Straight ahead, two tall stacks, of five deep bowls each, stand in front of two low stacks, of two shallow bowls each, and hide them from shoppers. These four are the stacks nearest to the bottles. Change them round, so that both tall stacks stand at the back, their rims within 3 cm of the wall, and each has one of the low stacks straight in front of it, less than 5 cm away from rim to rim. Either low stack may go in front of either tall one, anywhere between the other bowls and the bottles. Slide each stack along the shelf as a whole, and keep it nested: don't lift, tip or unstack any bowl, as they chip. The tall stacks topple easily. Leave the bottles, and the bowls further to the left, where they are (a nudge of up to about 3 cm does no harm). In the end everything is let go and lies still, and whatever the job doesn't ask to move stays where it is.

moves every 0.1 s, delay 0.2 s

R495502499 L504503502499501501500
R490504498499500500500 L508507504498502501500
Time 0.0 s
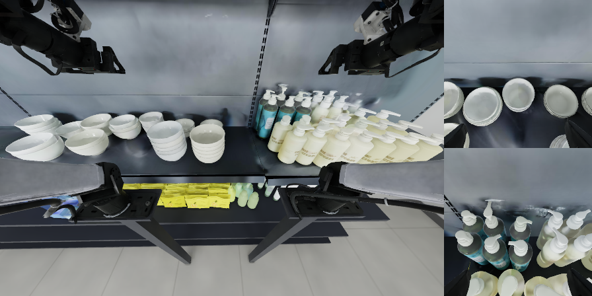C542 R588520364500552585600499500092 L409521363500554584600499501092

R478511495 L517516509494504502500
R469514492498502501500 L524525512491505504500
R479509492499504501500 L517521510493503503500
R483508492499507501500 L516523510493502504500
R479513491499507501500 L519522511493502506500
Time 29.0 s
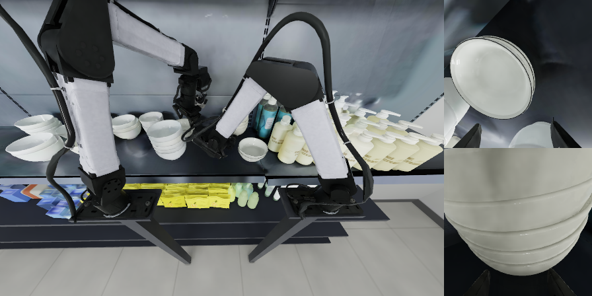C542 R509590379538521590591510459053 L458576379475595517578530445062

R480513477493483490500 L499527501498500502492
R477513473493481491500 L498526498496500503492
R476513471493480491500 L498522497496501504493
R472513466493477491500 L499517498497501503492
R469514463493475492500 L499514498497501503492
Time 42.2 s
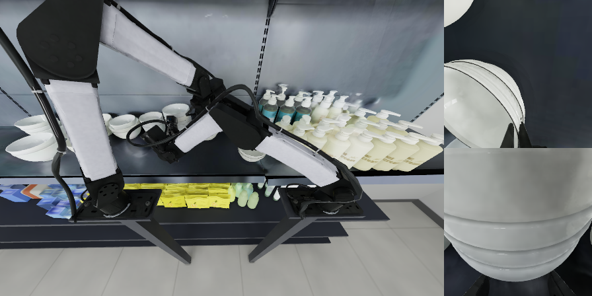C542 R446593379498524597600500502053 L481585370500595532500532405003

R507499458496489497500
R510496452493483496500
R506496465494485496500
R506496467493483494500
R510495464493482492500
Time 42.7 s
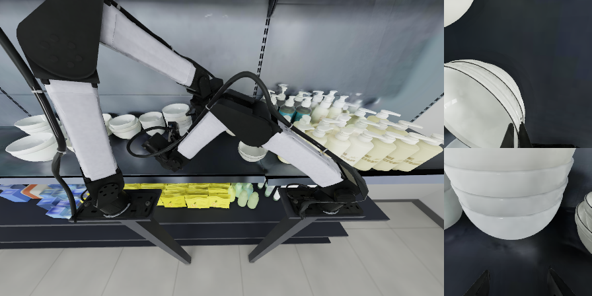C542 R450595367489528595599498512053 L481585370500595532500532405003

R511495463494482491500
R511494460494480489500
R515493459495479487500
R513492465496482488500
R515490465496481487507
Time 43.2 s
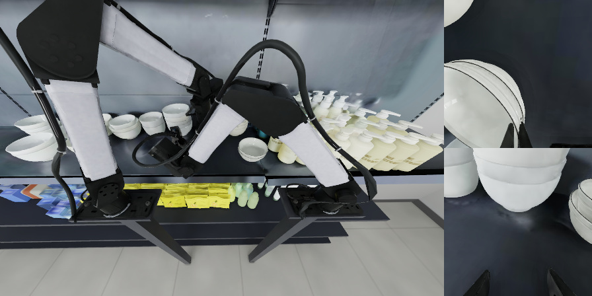C542 R455595356477536591596491527053 L481585370500595532500532405003

R520489463496480486507
R516489470497484489500
R518488471497483487505
R525490471497481483505
R532489471496479480507
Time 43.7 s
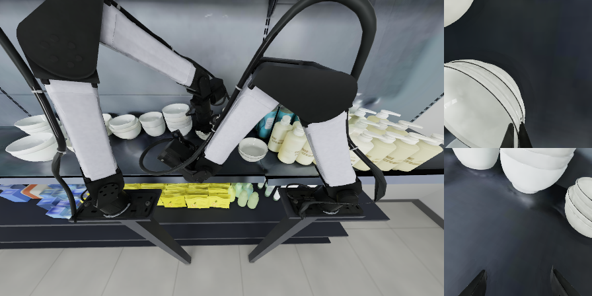C542 R462593345467544584587479545061 L481585370500595532500532405003

R531485472496478480505
R533485476496478480506
R535487479496477480500
R537488483496477480500
R540488488495477479500
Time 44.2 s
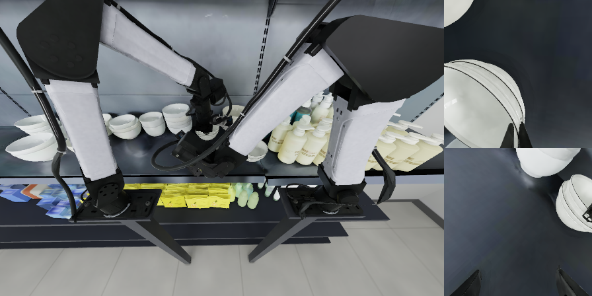C542 R477588337463558573565460565072 L481585370500595532500532405003

R542489493495477480500
R544490497494477482500
R532495495495481487500
R532497494495480487500 L499500499
R537499494494479485500 L498500497
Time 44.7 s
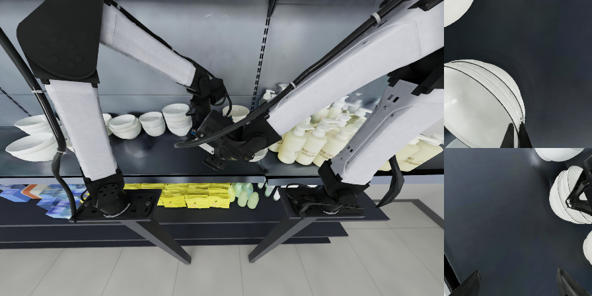C542 R492581336463570561539452579072 L481585370500595532500532405003

R535500495495482487500 L498501496
R533497494495480490500 L497501493500501500500
R539499492495478488500 L496501490
R536501492495480489500 L497502490499502500500
R533499491496478490500 L496502487499503500500
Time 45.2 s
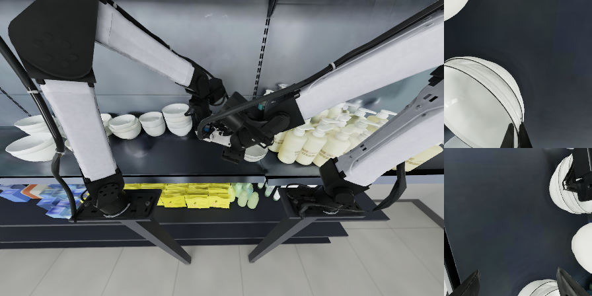C542 R504578337465578552519452586072 L480584369499595532500532405002

R538501490495476488500 L494503483499504500500
R532502489496478490500 L495503484499504500500
R531500488497476491500 L493503483498504499500
R536502486496474488500 L492504481498505499500
R529503488497479491500 L494503483498505499500
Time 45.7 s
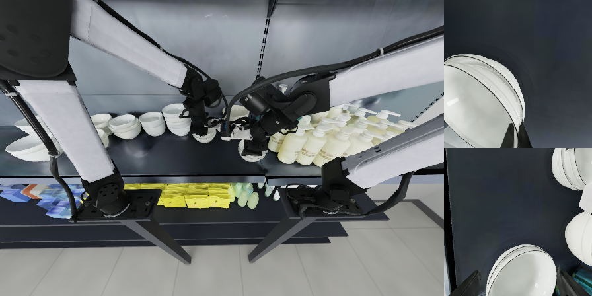C542 R518575338468585543496454589072 L477584364500595532499532405002

R526501487498477491500 L493503483498505499500
R531500486497475489500 L491503481498506499500
R535496487497473486500 L487504477498507499500
R531490489498472487500 L486504477498507499500
R522490492499474489500 L485504479498507499500
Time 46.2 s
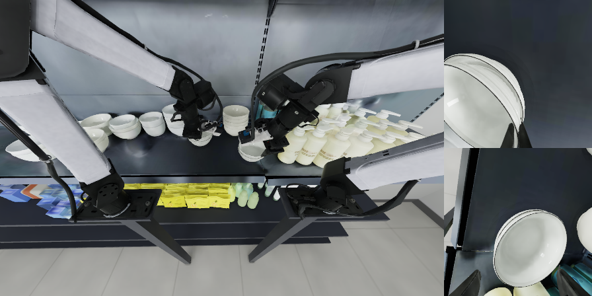C542 R536575335479593531466463587072 L470584356501595532496532405002

R517493494499476491500 L484504480498507500500
R507502496499482495500 L483504481498506500500
R499509498499488499500 L482503482498506500500
R497509496498492501500 L479503484498506500500
R499509493497495501500 L477503486498506500500
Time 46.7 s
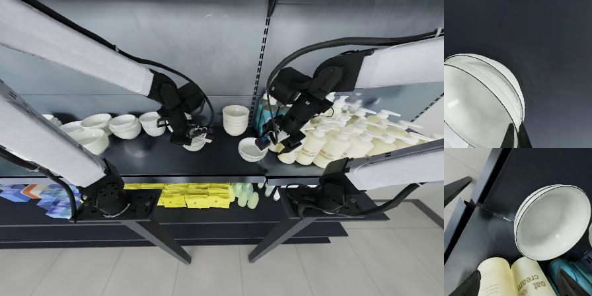C542 R543573335485595527444470577072 L463584348504595532490532406002

R501509491496496501500 L475503488499505500500
R501509491496497501500 L475503489499505501500
R502509490496497501500 L474502490499505501500
R502509490496497501500 L474502492499505501500
R501507492496497501500 L482502495499505501500
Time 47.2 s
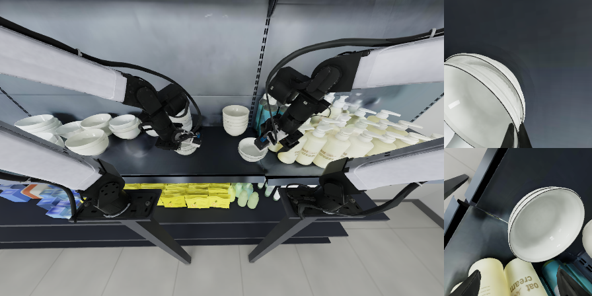C542 R542573336484595527442469576072 L455584343506595532487533406002

R500503495 L485502496499505501500
R500501497 L486503496498504501500
R500500498 L485503497499503501500
L488502498499503501500
L489502498499503501500
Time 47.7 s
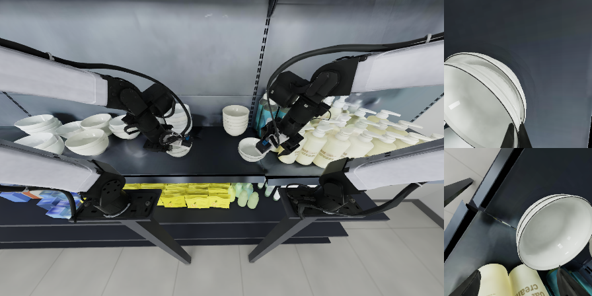C542 R542575334483596523440471575072 L448584341507595532485532407002

L490502498499503501500
L489502498499503501500
L490502499
L492502499
L493502499
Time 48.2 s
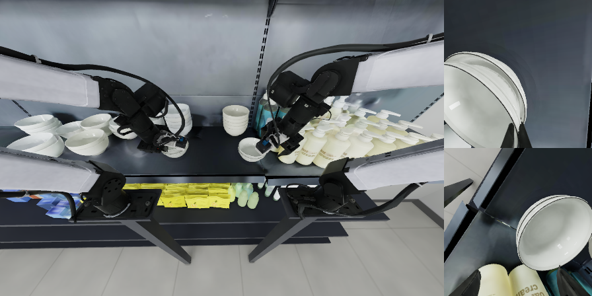C542 R542575334482596523440471575072 L444584340508595532483532407002

L494502500
L495502500
L496502500
L496502500
L497502500
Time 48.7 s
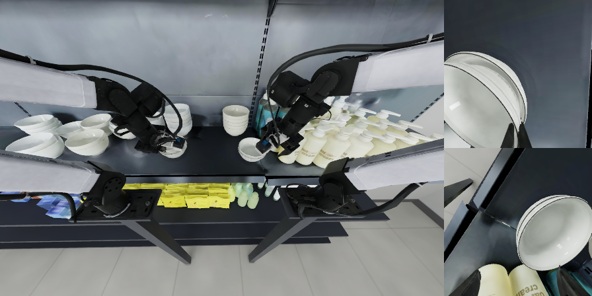C542 R542575334482596523440471575072 L442584339508595531482532407002

L497502500
L497502500
L497502500
L498502500
L499502500
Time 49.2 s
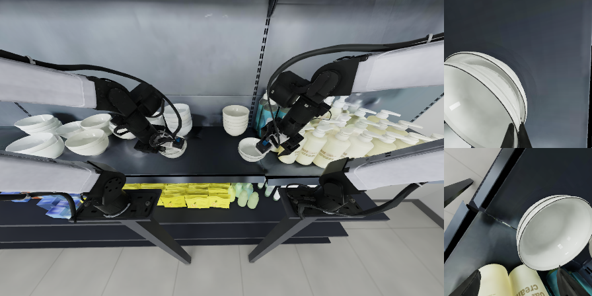C542 R542575334483596523440471575072 L442584339509595531480532407002

L499502500
L499502500
L499502499
hold
R499503501 L499501500499499501540
R498506502 L500501500500499501540
R496513504501500501495 L501498502501500500540
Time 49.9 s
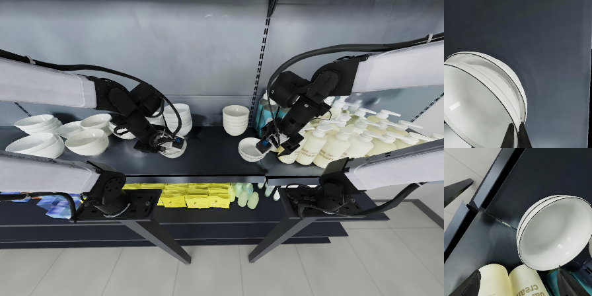C542 R542575334483596523440471575072 L442584339508595530480531407012

R493518507501500501495 L502496502502500499534
R494521506500500500492 L503496502502501499523
R495522504500500499492 L503496502502501499506
R497519503500500500492 L503497502
R498516503499501499492 L502497502
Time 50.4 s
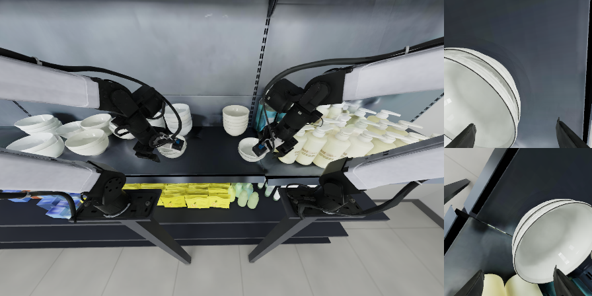C542 R540581336481595524441469574061 L441585339506596528481529406074

R498511503499501499492 L501495501
R498508502500500500492 L501494500
R499505501500500500492 L501487498
R499504501500500500492 L500481496
R499502501500500500492 L501470498
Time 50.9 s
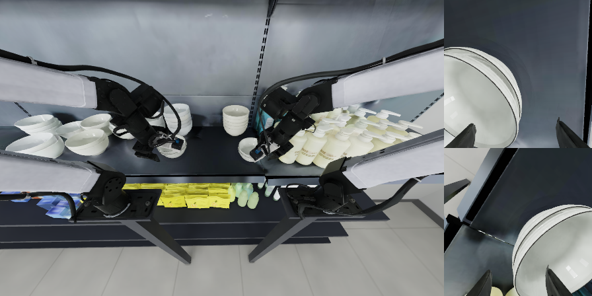C542 R540586336482595524441470575046 L440585337506596528481529406074

R499502501500500500492 L503462498504501498500
R499502501500500500492 L504461498504501498500
R499502501500500500492 L503464498503501498500
R499502501500500500492 L503472500503500499500
R499502501500500500492 L503478501503501499500
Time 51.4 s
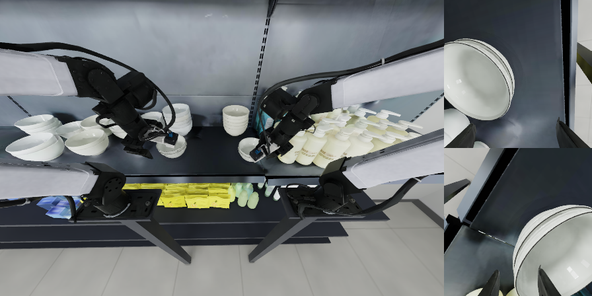C542 R540586337482595524441470575033 L439575334506596528481528406074

R500501500500500500492 L503485502
R500500500500500500492 L503489503
R498499501500500500492 L504492503
R496498502500500500492 L503492503
R491496504500500500493 L503494503
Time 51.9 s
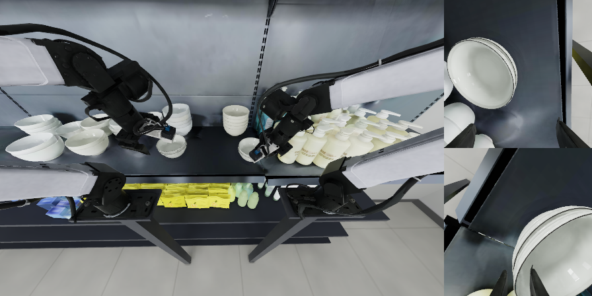C542 R540586337482595524441470575018 L439570333506596529481529406074

R486493508501500501494 L501497501
R478490512502500502495
R473489515502500502495
R476489512503499503495
R477489512503499503500
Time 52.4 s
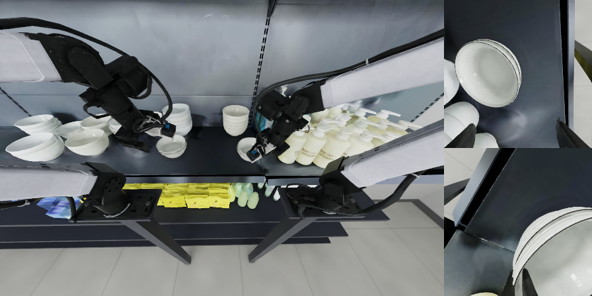C542 R537587338484596522440473575005 L440568334507595530481531407074

R479490510502500502500
R477490511
R481491509502500502506
R483492507502499502500
R484493507
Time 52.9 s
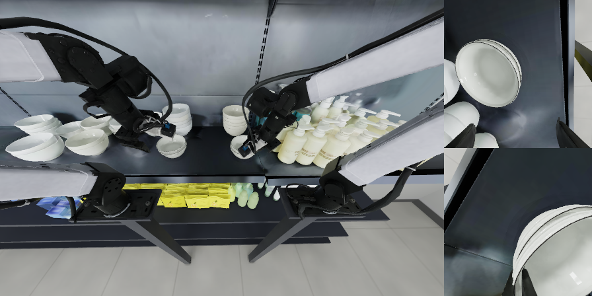C542 R531586341483596522439472575004 L440568334507595530481531407074

R483493508502499503500
R483492507502499503500
R484492507501499503500
R484493506
R486493505
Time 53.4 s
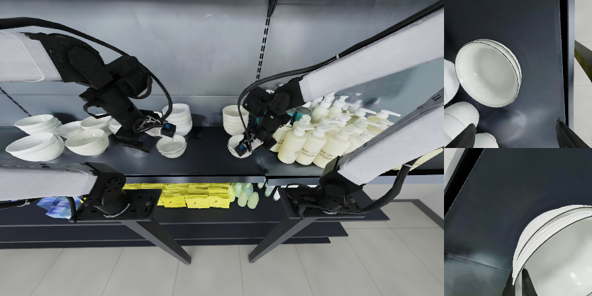C542 R529587343483596523439472574005 L440568334507595530481531407074

R487493504
R488492503
R488492503
R489492503502500503500
R489492503
R490493503
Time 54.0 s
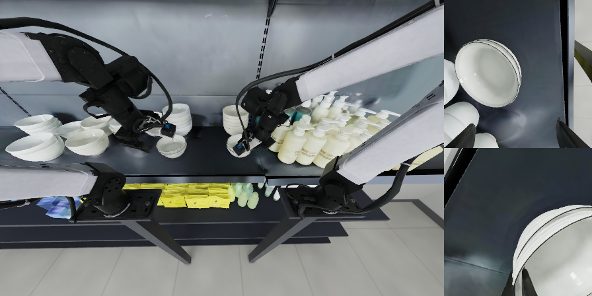C542 R528587344483596522439472574005 L440568334507595530481531407074

R492493503
R494494503
R496495503
R497496502
R497496502
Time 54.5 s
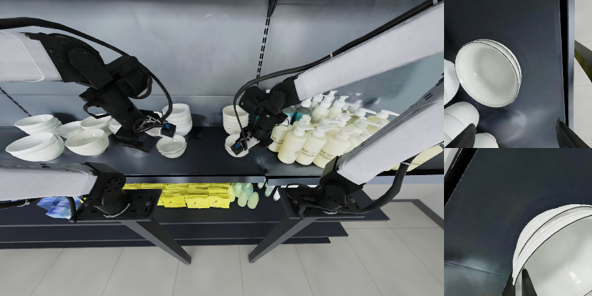C542 R526586344482596523439471574004 L440568334507595530481531407074

R498496502
R498497502
R499497502
R500498501
hold
hold
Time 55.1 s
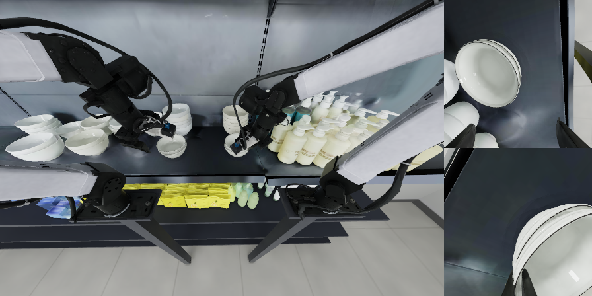C542 R525586344482595524439470574004 L440568334507595530481531407074

hold
R500499500500500500540
R500499500500500500540
R502501498499500499522
R505507496498500497500
R505507496498500497500
R505507496498500497500
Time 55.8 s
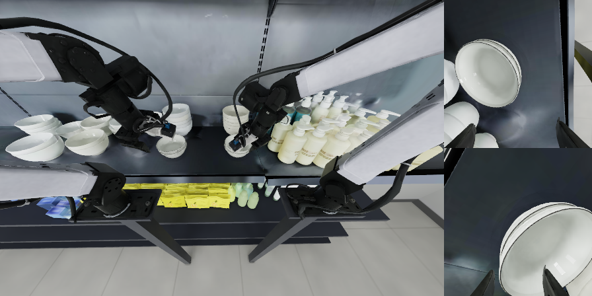C542 R524583346479594526440467573045 L440568334507595530481531407074

R505507496498500498500
R506504495498500498530
R506500494498500498530
R508488492498500498514
R507475492
R503461495502500503500
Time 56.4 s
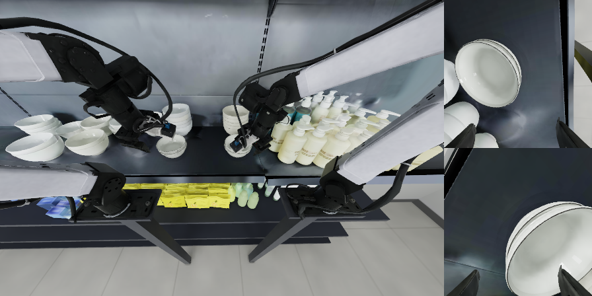C542 R526584343483596522439472574074 L440568334507595530481531407074

R499454498504500505500
R498462498503500504500
R497471499503500503500
R497483500502500502500
R497489501502500502500
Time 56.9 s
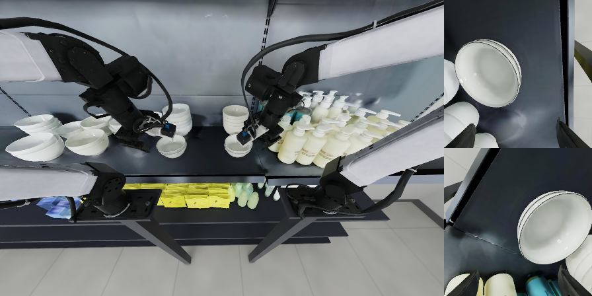C542 R529572340483596522439472574074 L440568334507595530481531407074

R497492502
R497492502
R497492502
R497492502
R497494502
R499497501
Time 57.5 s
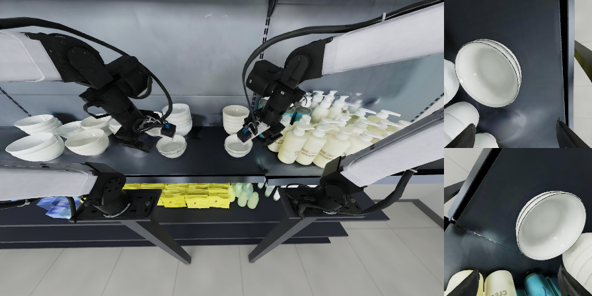C542 R529570340482596523439471574074 L440568334507595530481531407074

hold
hold
hold
hold
hold
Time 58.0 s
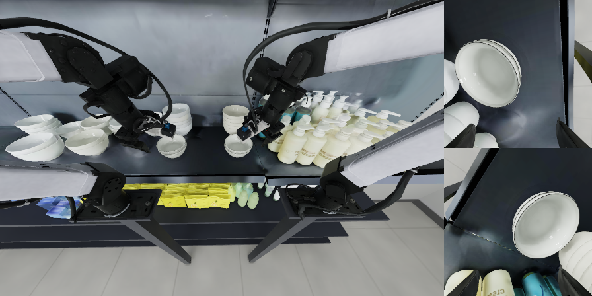C542 R528569340481595523439470573074 L440568334507595530481531407074

hold
hold
hold
hold
hold
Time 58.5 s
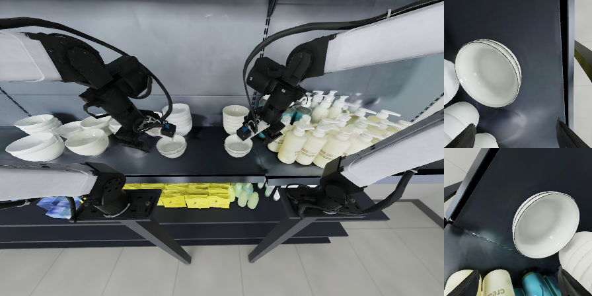C542 R528569340481595523439470573074 L440568334507595530481531407074

hold
hold
hold
hold
hold
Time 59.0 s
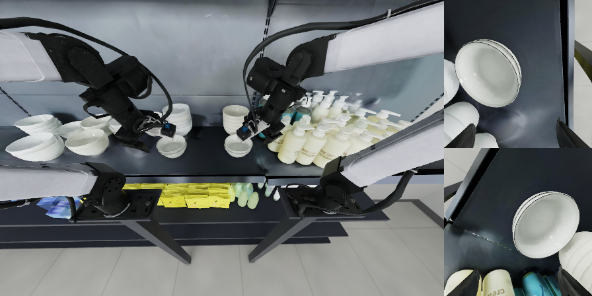C542 R528569340481595523439470573074 L440568334507595530481531407074

done
